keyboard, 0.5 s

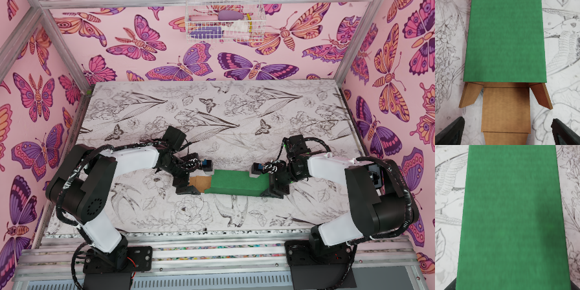R 156 847 384, -59 81 6, 8 -2 100, 67. L -66 836 397, 59 80 -2, -7 2 -100, 91. Camera 877, 0 84 54, 100 0 0

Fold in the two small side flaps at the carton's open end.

R> x4
